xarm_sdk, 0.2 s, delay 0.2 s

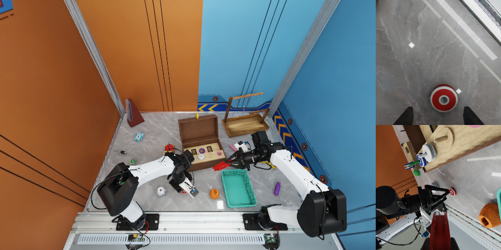R 225 -134 178, 5 83 -56, -28 -52 -80, 19. L 148 82 45, -19 -23 -96, -71 71 -3, 52. Camera -127 59 879, 65 1 -76, 0 -100 -1
right.set_servo_cartesian([225.1, -134.3, 177.5, -124.8, 12.3, -11.5])
right.set_gripper_position(171)
left.set_servo_cartesian([148.1, 81.8, 45.1, -178.1, -17.0, -135.7])
left.set_gripper_position(470)

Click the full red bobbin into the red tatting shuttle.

right.set_servo_cartesian([225.1, -134.4, 177.3, -124.8, 12.2, -11.5])
right.set_gripper_position(0)
left.set_servo_cartesian([143.2, 83.6, 42.2, -179.6, -17.8, -135.2])
left.set_gripper_position(475)
